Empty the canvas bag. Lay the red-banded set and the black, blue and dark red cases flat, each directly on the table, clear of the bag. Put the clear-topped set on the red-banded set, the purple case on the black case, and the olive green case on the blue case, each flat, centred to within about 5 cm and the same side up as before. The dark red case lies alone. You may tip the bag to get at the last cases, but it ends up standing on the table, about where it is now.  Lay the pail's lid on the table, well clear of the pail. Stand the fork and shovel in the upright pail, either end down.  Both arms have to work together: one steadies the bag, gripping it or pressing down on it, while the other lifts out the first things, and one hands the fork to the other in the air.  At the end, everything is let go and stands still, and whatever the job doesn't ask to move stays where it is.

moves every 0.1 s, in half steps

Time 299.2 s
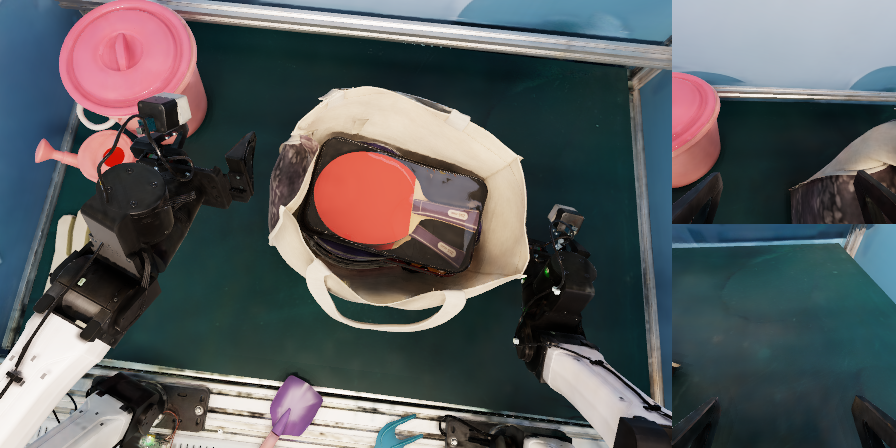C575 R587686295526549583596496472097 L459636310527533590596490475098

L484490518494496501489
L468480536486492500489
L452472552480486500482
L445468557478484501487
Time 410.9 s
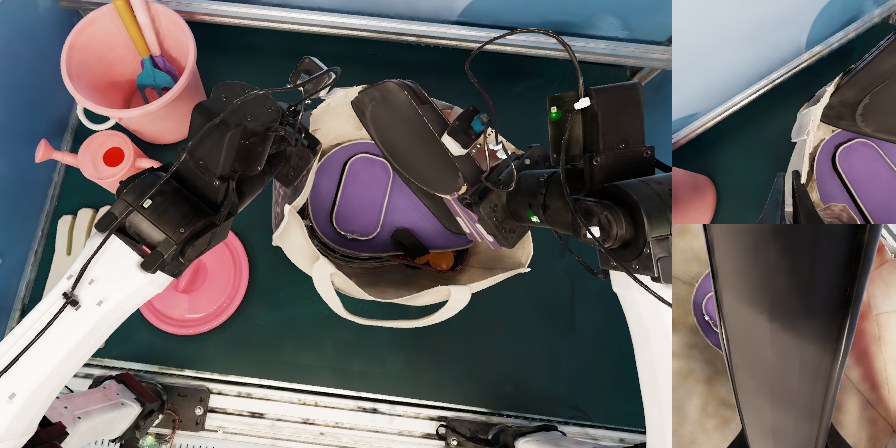C575 R542629292468588536570496571029 L486630315541553574575527440007

R466348498563508553490 L501510512497488490494
R463358507560504545490 L501510512497488490494
R465346512565506538490 L501510512497488490494
R464360517561502535490 L499510512497490492494
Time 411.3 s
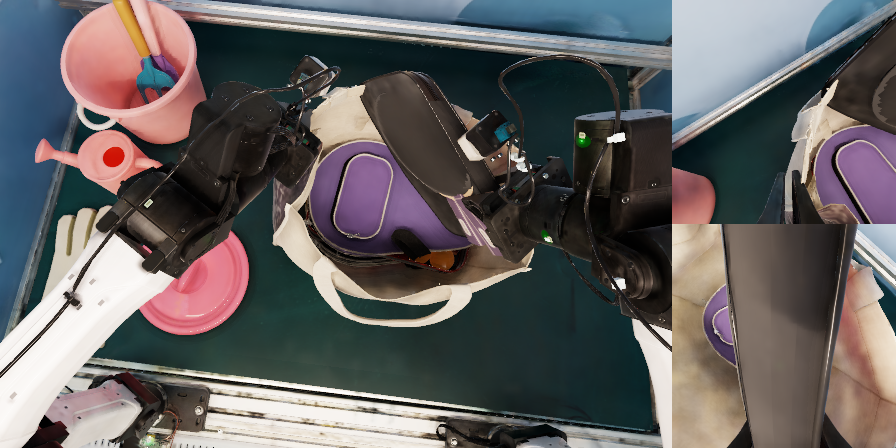C575 R542623289464581547575495566029 L486630315541553574576526440007

R472334516573506533490 L499510510495490493494
R474340519570502532490 L499510510495490493494
R476346521566500530490 L499510510495490493494
R477354523562500531490 L499512510495490495494
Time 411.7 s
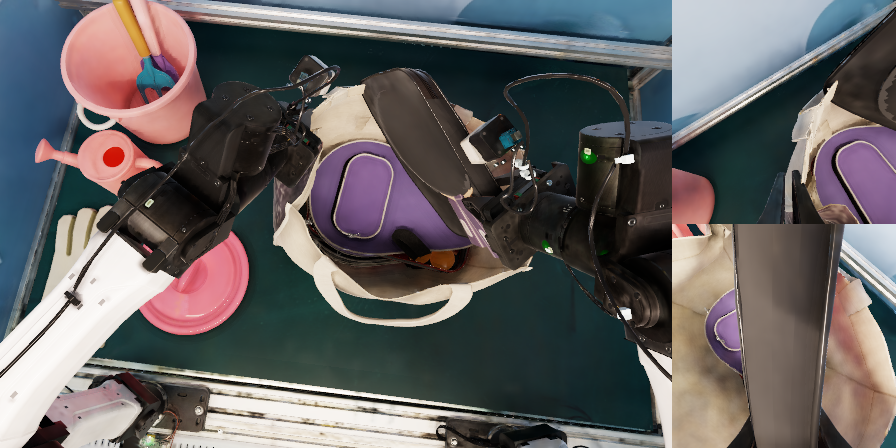C575 R541620288465578552577492564029 L486630315541553575576526440007

R484328520576504529490 L499510510495490495494
R485332522574504527490 L497512510495490495494
R483338522572502527490 L497512508495490495494
R483348526568500526490 L497512508495490495494
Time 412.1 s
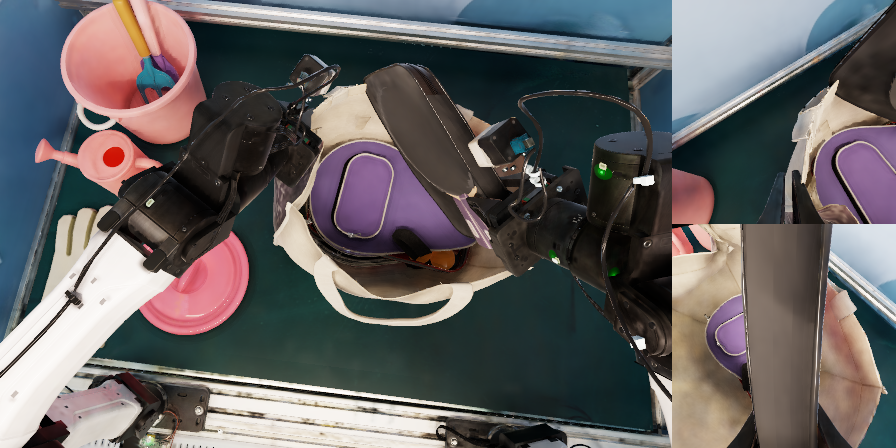C575 R541616287465574558578489562030 L486630316541553575576526440007

R495328523578502525490 L497512508495490495494
R495336523575502523490 L497512508495490495494
R493336523575502523490 L497512508495490495494
R491344525569500524490 L497512508495490495494
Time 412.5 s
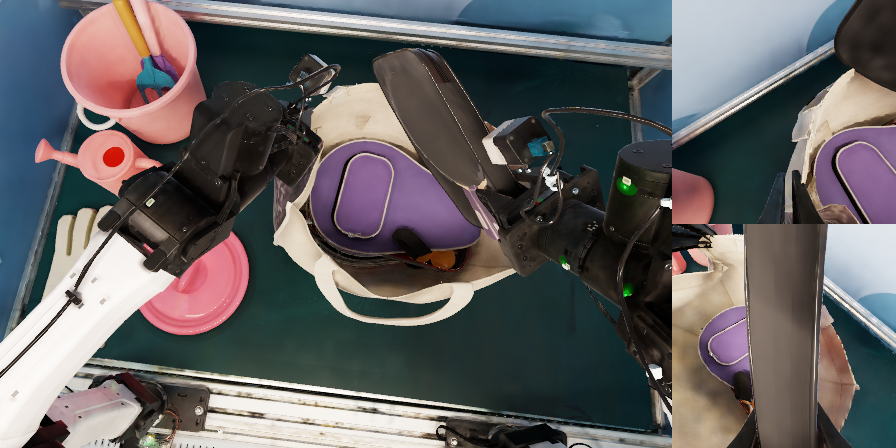C575 R543609289467564569581481556030 L486630316541552575576525441007

R497338512573500521490 L497512506495490495494
R498356482567492518490 L497512506495492495494
R499356460568486516490 L497512506496492497494
R513358456571486519490 L497512506496492497494
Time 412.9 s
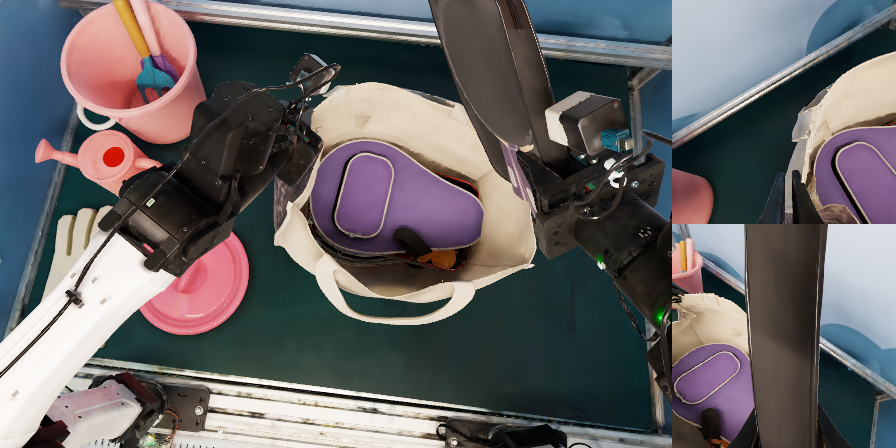C575 R549596291473544586587473541030 L486630316541552575576525441007

R519368459569484518490 L497512506496492497494
R534394480562490516490 L497512506496492497494
R542414497558496513490 L497512506496492497494
R535444510548498514490 L497512508496492497494
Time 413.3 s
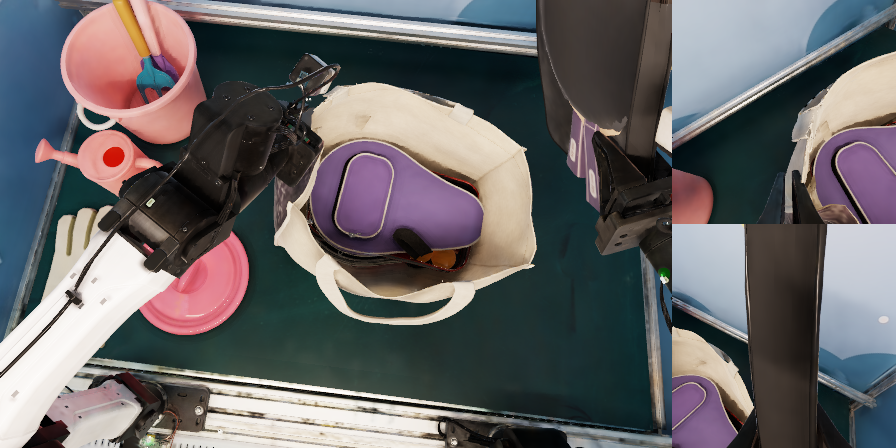C575 R564589292484523596593471522030 L486630316541552575576525441007

R518460516540494517490 L497512508496492497494
R508468517535492522490 L497512508496492497494
R506468519535494524490 L497512508496492497494
R505476524533494526490 L497512508496492497494
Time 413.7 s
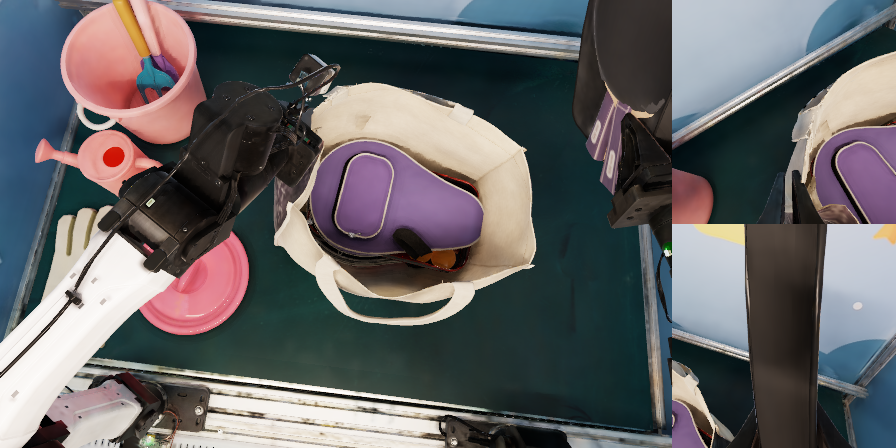C575 R574594298495516599598480508030 L486630316541552575576525441007

R504488530530494529490 L497512508496492497494
R502498532525492527490 L497512508496492497494
R500504530525490527490 L497512508496492497494
R495502529525486525490 L497512508496492497494
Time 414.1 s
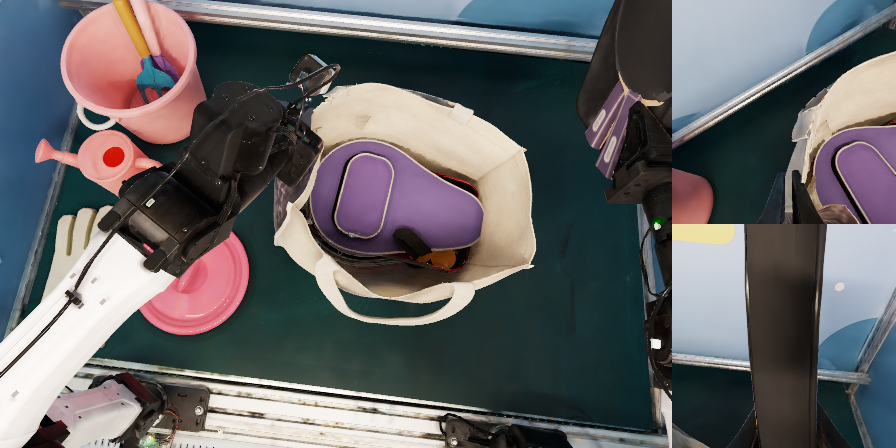C575 R582603305505514599600495495030 L486630316541552575576525441007

R493502525525484525490 L497512508496492497494
R491498525527480523490 L497512508496492497494
R493502523527478521490 L497512508496492497494
R495506521527478519490 L497512508496492497494
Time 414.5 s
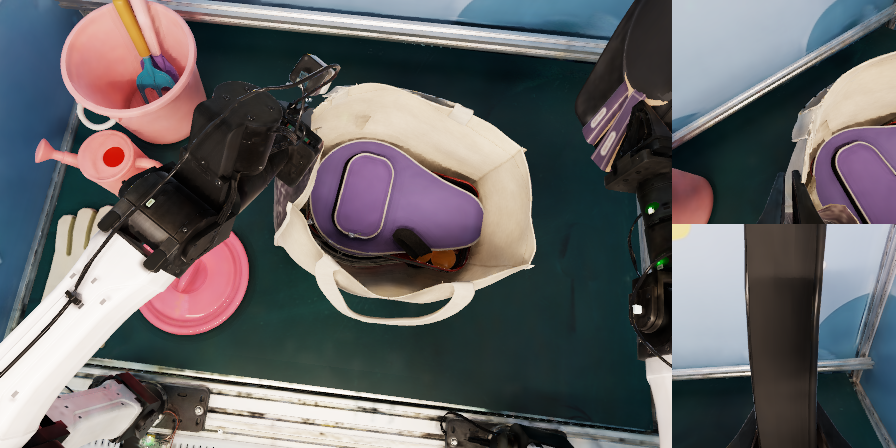C575 R591612311512514598599509487030 L486630316541552575576525441007

R490504519526476515490 L497512508496492497494
R488504518526474513490 L497512508496492497494
R488502518528472511490 L497512508496492497494
R488502518527470509490 L497512508496492497494
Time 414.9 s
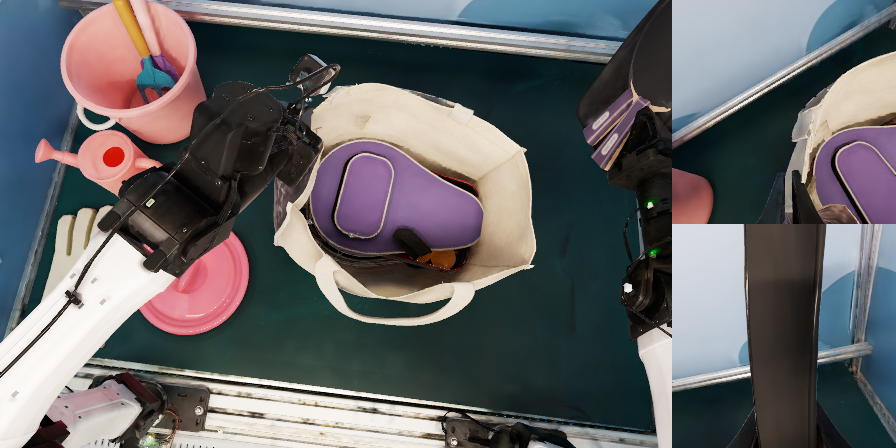C575 R601623315516514598596520481030 L486630316541552575576525441007

R490504515527470507490 L497512508498492496494
R490506515527470507490 L497512508496492497494
R488504514527470505490 L497512508496492497494
R486504516529470503490 L497512508496492497494
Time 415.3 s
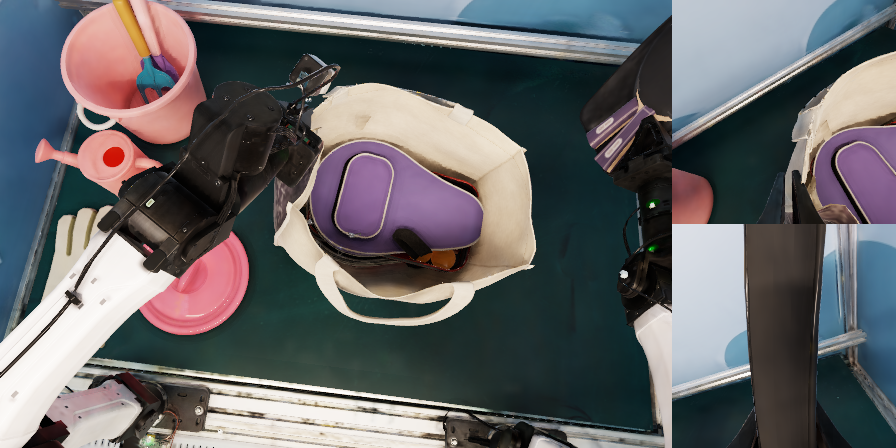C575 R609633317519514597593528478030 L486630316541552575576525441007

R486504516528470499490 L497512508496492497494
R486500516528468497490 L497512508496492497494
R486498516528468495490 L497512508498492496494
R488494516527468493490 L497512508496492497494
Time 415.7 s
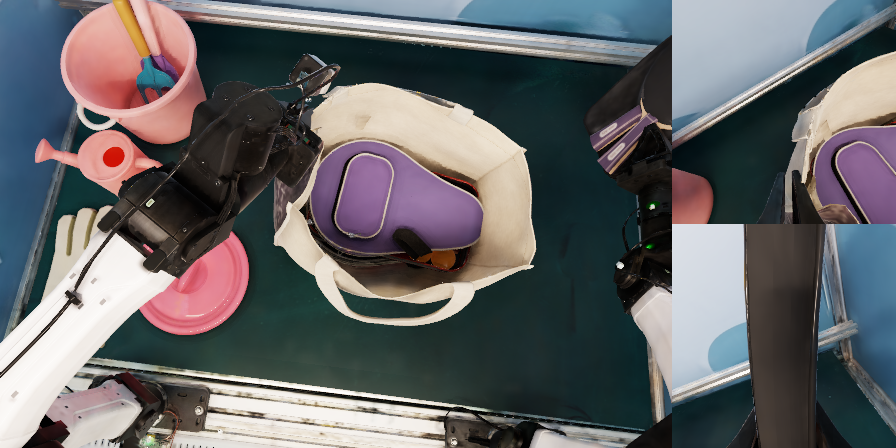C575 R619645320521512597591535476030 L486630315541552575576525441007

R488490518529468490490 L497512508496492497494
R488486520531468490490 L497512508496492497494
R489484522531468488490 L497512508496492497494
R489478526531468486490 L497512508496492497494
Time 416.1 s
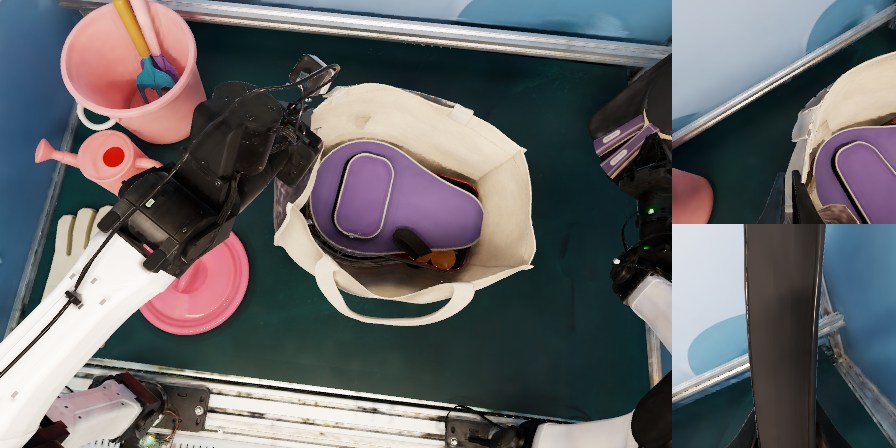C575 R628657322523510597588540475030 L486630315541552575576525441007

R491474527530468484490 L497512508496492497494
R491472527532468482490 L497512508496492497494
R491476525532470480490 L497512508496492497494
R485486524528470482490 L497512508498492496494
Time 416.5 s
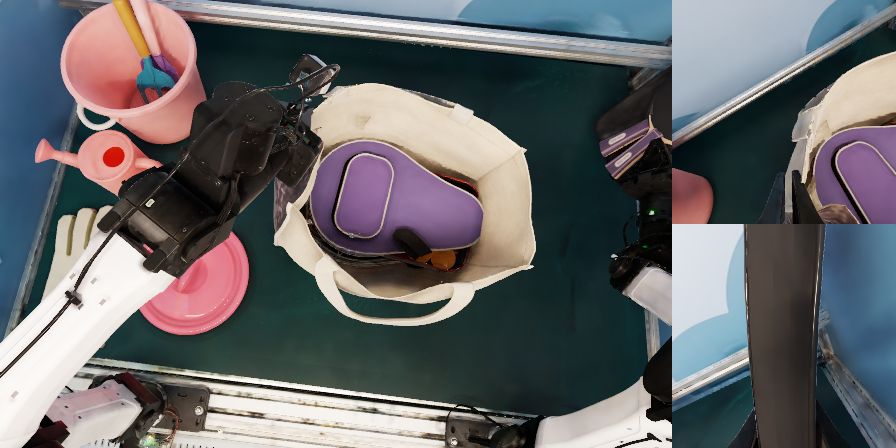C575 R637666324525506597587542475030 L486630315541552575576525441007

R483494522522470483490 L497512508498492496494
R472500516516468486490 L497512508496492497494
R463506511511468489490 L497512508496492497494
R463506507509470491490 L497512508496492497494
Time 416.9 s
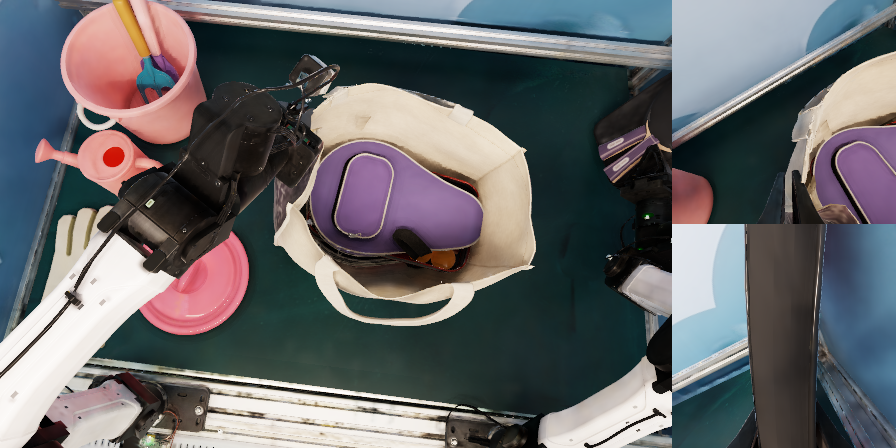C575 R641673325524504597587543477030 L486630315541552575576525441007

R466520504503472494490 L497512508496492497494
R472530503499474494490 L497512508496492497494
R478538503498474496490 L497510508498492496494
R480542502494476499490 L497512508496492497494
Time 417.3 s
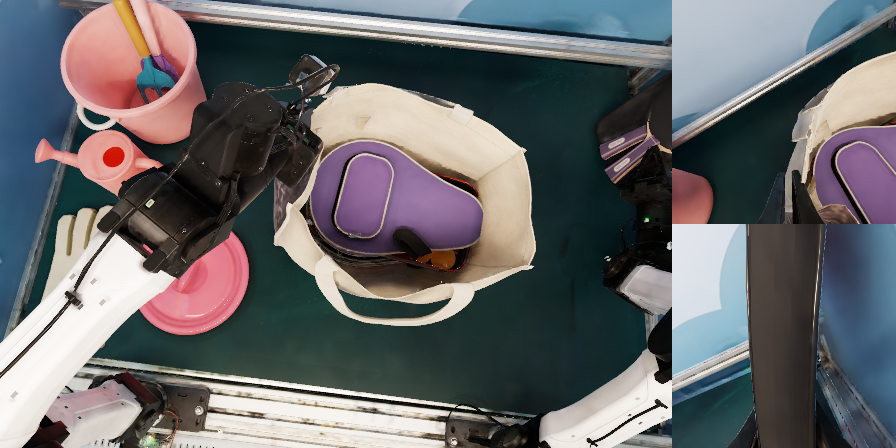C575 R642674325520497598590541483029 L486630315541552575576525441007

R482546502492478499490 L497512510496492497494
R478544501488482501490 L497512508496492497494
R476544501486484504490 L497512510496492497494
R476542501484484504536 L497512508496492497494
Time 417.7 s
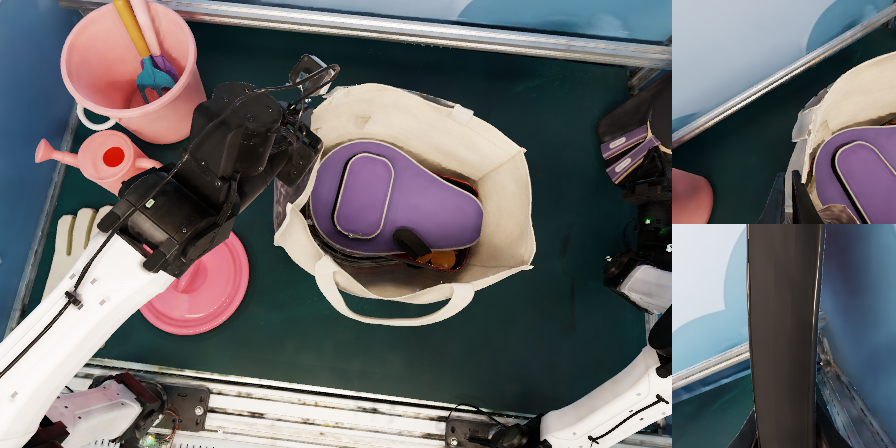C575 R642675325519495598590540485032 L486630315541552575576525441007

R476542501484484504536 L497510508498492496494
R474544501484484504530 L497512508496492497494
R458548503483480506500 L497512510496492497494
R453550508483476506500 L497512510496492497494
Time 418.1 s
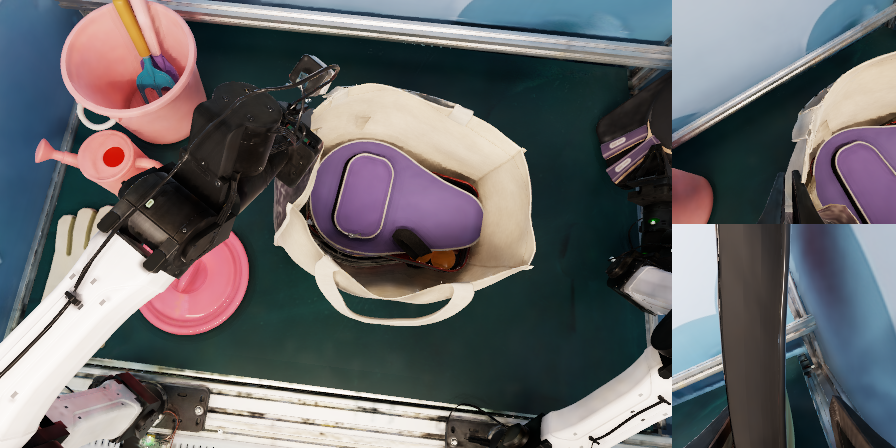C575 R645675324522495597590540481064 L486630315541552575576525441007

R454544506485478506500 L497512510498492496494
R460536503489480505500 L497512508496492497494
R465520478492484503500 L497512508498492496494
R472502455496488502500 L497512510498492496494
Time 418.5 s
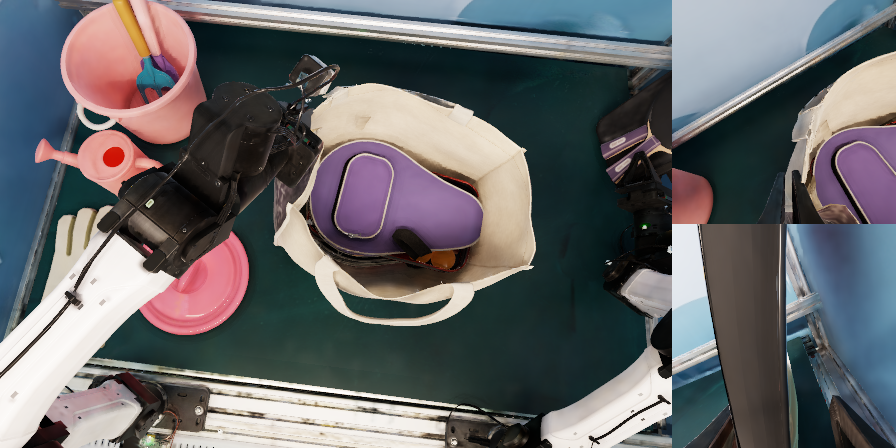C575 R641682322516504599589542484064 L486630315541552575576525441007

R480486438500492500500 L497512510496492497494
R494452438509494495500 L497510510496492497494
R506424451517496488500 L497512510496492497494
R505424459517498488500 L497510510498492496494
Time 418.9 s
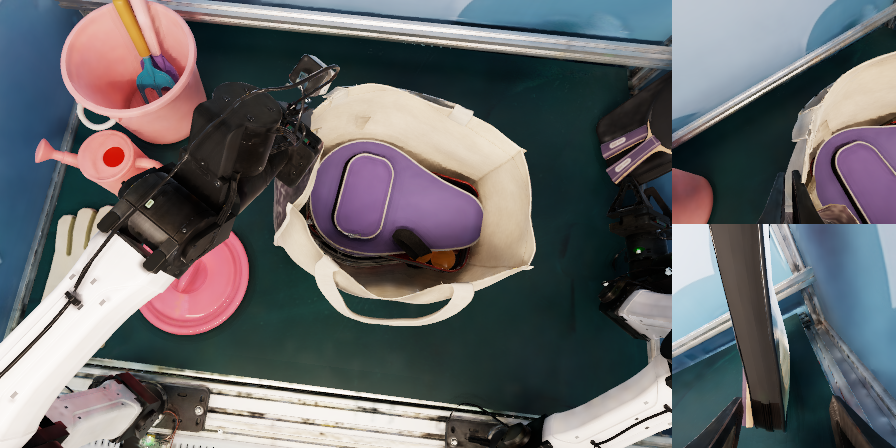C575 R640686313514509599588545483064 L486630315541552575576525441007

R498428468515496488500 L497510510498492496494
R497430474515496488500 L497512510498492496494
R501430478515496488500 L497512510496492497494
R504434479515498488500 L497512510496492497494
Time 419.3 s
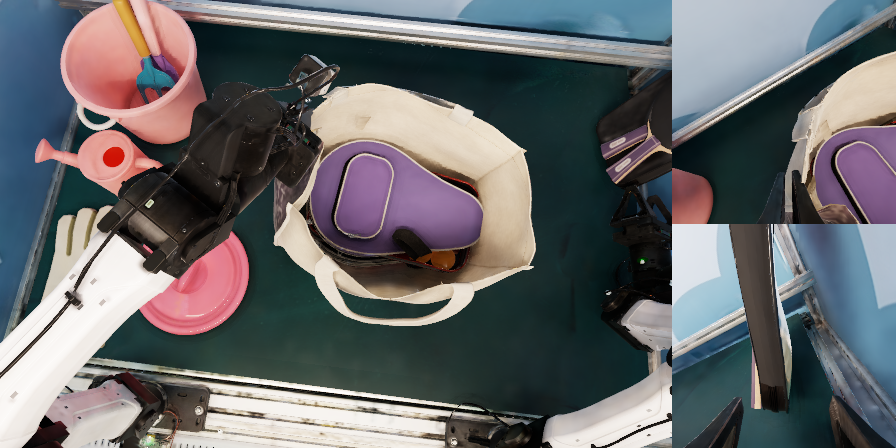C575 R639684308513508599588545484064 L486630315541552575576525441007

R502436482515498488500 L497512510496492497494
R501438488515498488500 L497510510498492496494
R503438488515498488500 L497510510498492496494
R504438485515498488500 L497512510496492497494
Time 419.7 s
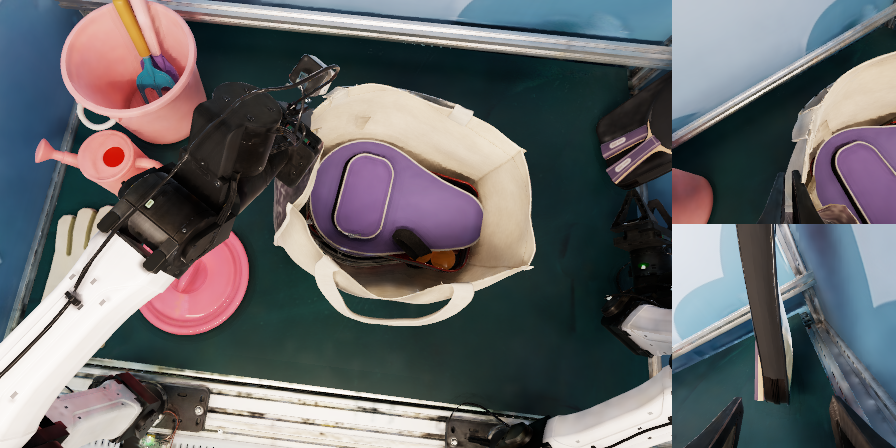C575 R639684306513508599588545485064 L486630315541552575576525441007

R504438487513500488500 L497512510498492496494
R505438491513500488500 L497510510498492496494
R504440498513498488500 L497512510496492497494
R504444498513498488500 L497512510498492496494
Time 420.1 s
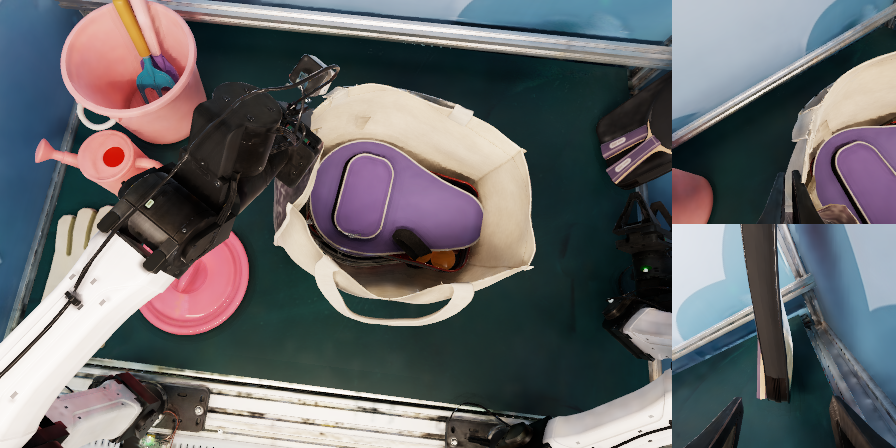C575 R639683305513507599588545485064 L486630315541552575576525441007

R504448498513498488500 L497510510498492496494
R506448497513500488500 L497512510498492496494
R504452500511500491500 L497512510498492496494
R502466500507500493500 L497512510498492496494
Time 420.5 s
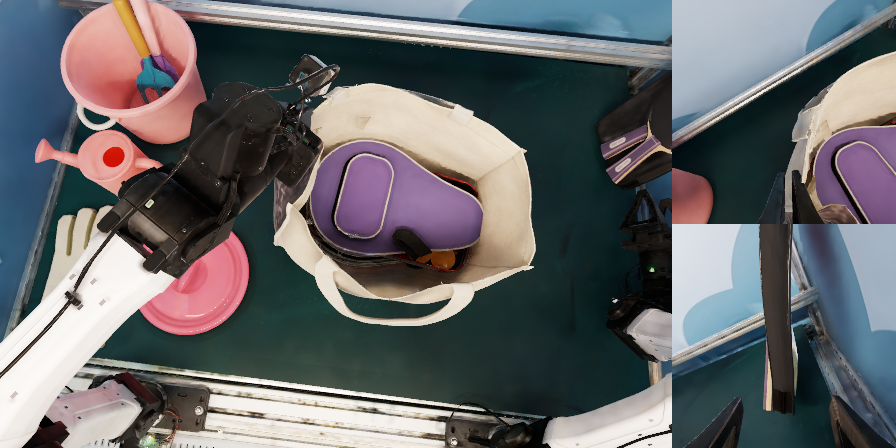C575 R639677305513502599590541487064 L486630315541552575576525440007

R500484500 L497512510498492496494
L497512510496492497494
R500506500 L497512510496492497494
R502506500 L497512510498492496494
R502506500 L497510510498492496494
R500506500 L497512510498492496494
R500506500 L497512510498492496494
R500506500 L497512510498492496494
R500506500 L497512510498492496494
R500506500 L497512510498492496494
R500506500 L497510510498492496494
R488482501498500496500 L497512510498492496494
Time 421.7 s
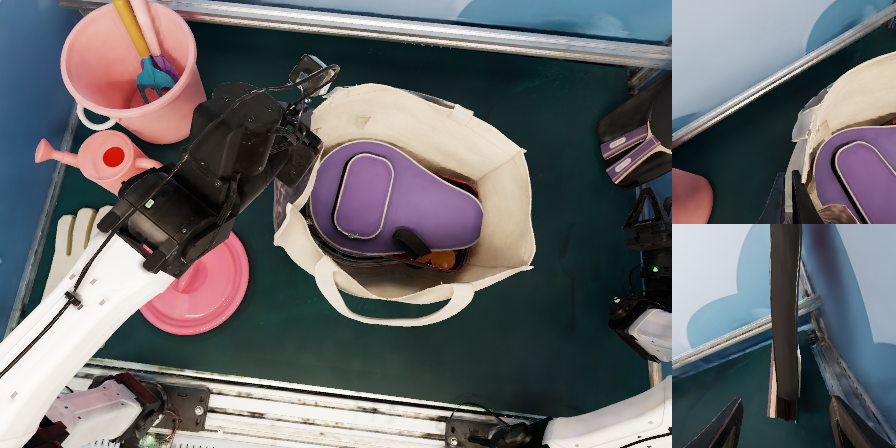C575 R639676305513501599591540488064 L486630315541552575576525440007

R474458503497498490500 L497512510496492497494
R463416509500498480505 L497512510498492496494
R460382515502496469505 L497512510498492496494
R457368523504496465507 L497512510498492496494
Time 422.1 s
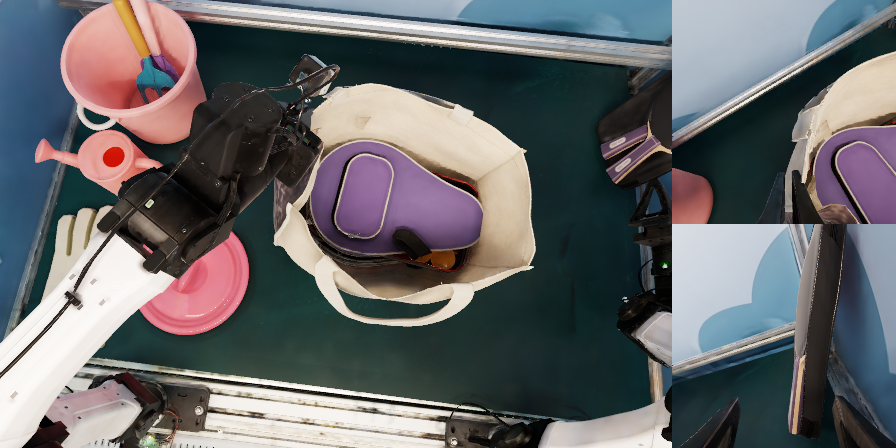C575 R634662305511498599594532490070 L486630315541553575576525440007

R459372525502496468500 L497512510498492496494
R457382527498496470506 L497510510498492496494
R455380530496494470500 L497512510496492497494
R447378529494494468506 L497512510498492496494
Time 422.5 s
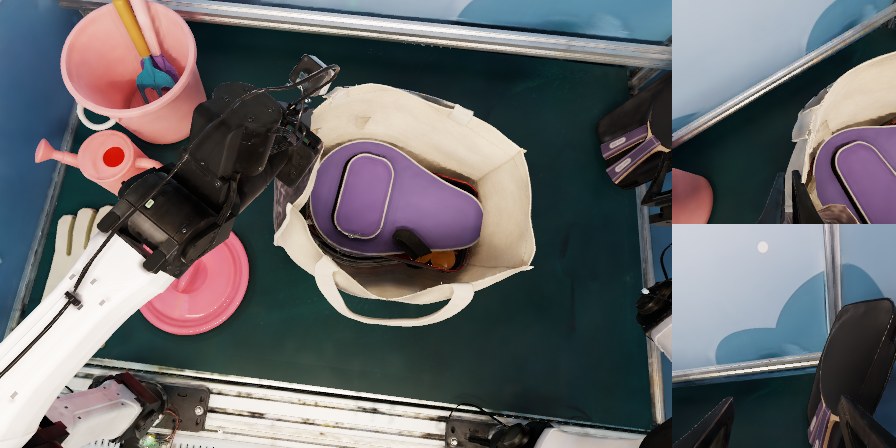C575 R626640308506494600599516495077 L486630315541553575576525440007

R441378525492494467500 L497512510498492496494
R436384520488494465507 L497512510498492496494
R431390515483494464505 L497512510498492496494
R428398507477494461506 L497512510498492496494
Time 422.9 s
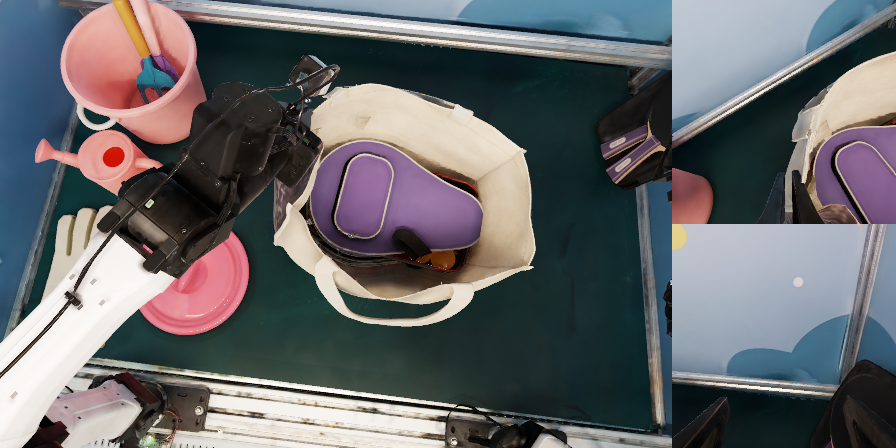C575 R615618311499495600600497501085 L486630315541553575576525440007

R423406499473496457500 L497512510498492496494
R423426493465498458506 L497510510498492496494
R426446489459498459500 L497510510498492496494
R434474486453500459505 L497512510498492496494
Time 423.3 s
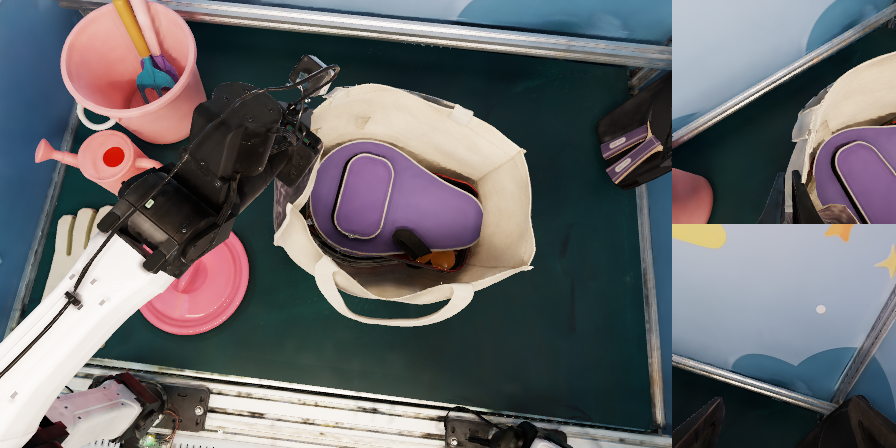C575 R603601310495503600597477506092 L486630315541553575576525440007

R442494485449500462500 L497512510498492496494
R445512477447500460500 L497512510498492496494
R444516471447500460500 L497510510498492496494
R444528469448498458500 L497512510498492496494
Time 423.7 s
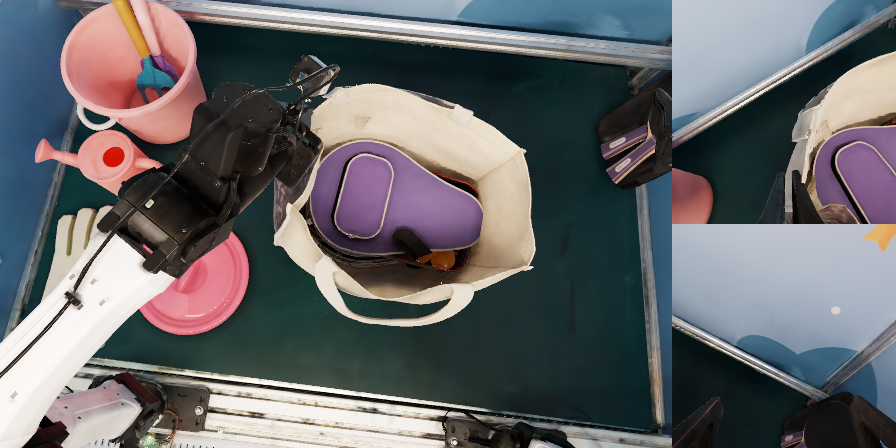C575 R590593307496524597589457515094 L486630315541553575576525440007

R444538467448496458500 L497512510498492496494
R445552466450492456500 L497510510498492496494
R445554464454490455500 L497512510498492496494
R445552462456486455500 L497512510498492496494
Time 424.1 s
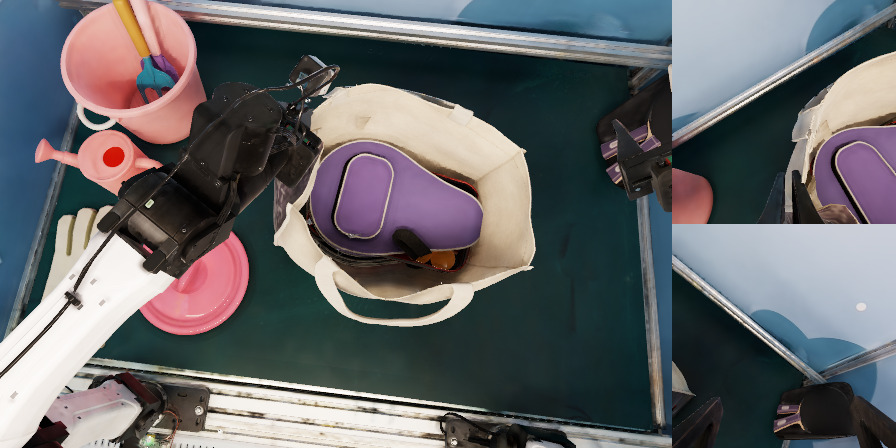C575 R581595302497541591579446527094 L486630315541553575576525440007

R443546463460482455500 L497512510498492496494
R443542465462480454500 L497510510498492496494
R443544465464478456500 L497510510498492496494
R445546466463476458500 L497512510498492496494
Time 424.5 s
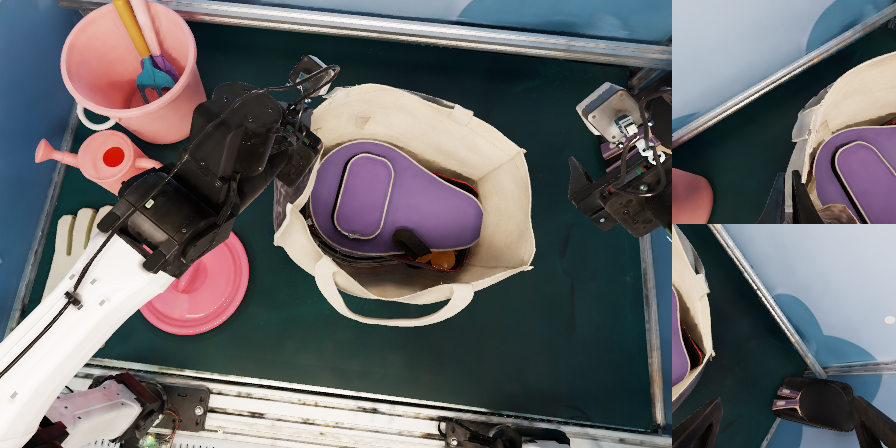C575 R570599297497556583562437546094 L486630315541553575576525440007

R446546468463476460500 L497512510498492496494
R446548474463476460500 L497512510498492496494
R444552475461476462500 L497512510498492496494
R447562478459476463500 L497510510498492496494
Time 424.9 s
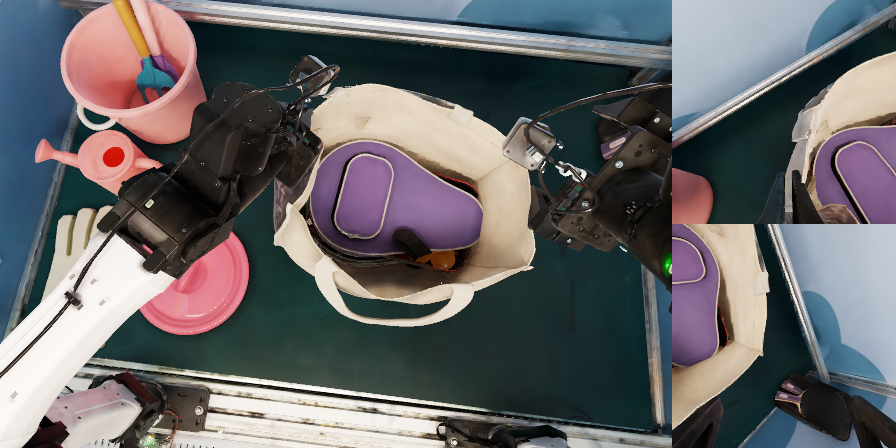C575 R558605292497571570541437566094 L486630315541553575576525440007

R449568482457478465500 L497512510498492496494
R458582489456482467500 L497512510498492496494
R465588494456486471500 L497512510498492496494
R474592501459490475500 L497512510498492496494
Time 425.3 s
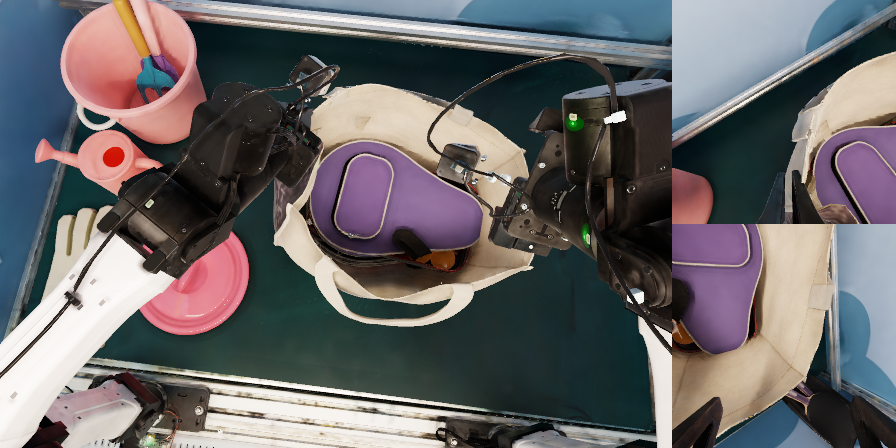C575 R550616292501584554525447581094 L486630315541553575576525440007

R479590507463492478500 L497512510496492497494
R481588512467494480500 L497512510498492496494
R484590516469496480500 L497510510498492496494
R487598512469496478500 L497512510498492496494
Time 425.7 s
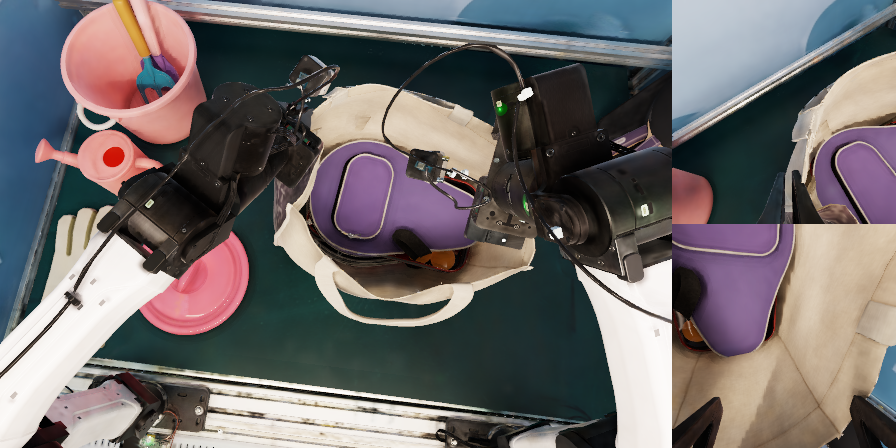C575 R547627295507591541519458589094 L486630315541553575576525440007

R491604509467496478500 L497512510498492496494
R499604504467496478500 L497510510498492496494
R500596504469496480500 L497510510498492496494
R500572502478496485500 L497510510498492496494
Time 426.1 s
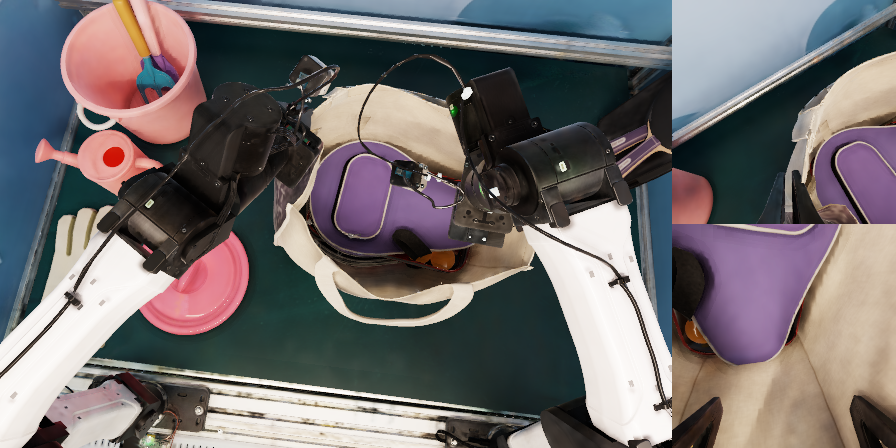C575 R547641296515595527516471594094 L486630315541553575576525440007

R502562498480496486500 L497512510498492496494
R501556492480496488500 L497510510498490496494
R503556490480494488500 L497512510498492496494
R503556490480494488500 L497512510498492496494
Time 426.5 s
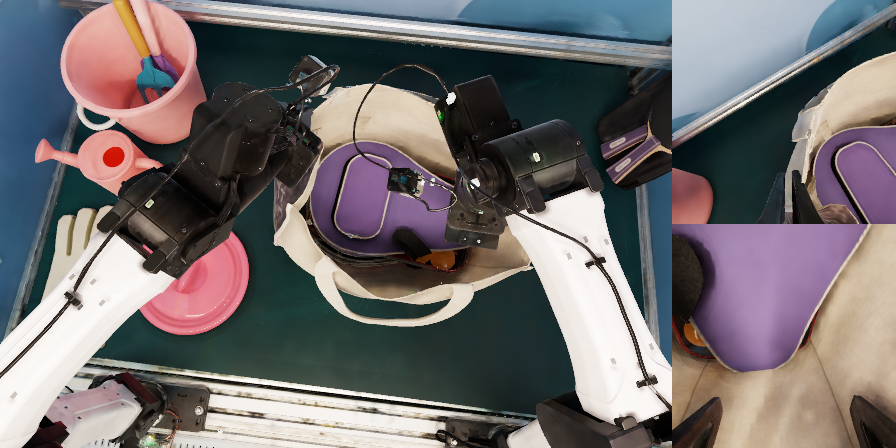C575 R547648295519596521514476596094 L486630315541553575576525440007

R503548488481494490500 L499512510496492497494
R503540488483496490500 L497510510498492496494
R502536486485496492500 L497510510498492496494
R504536483483496490500 L497510510498492496494
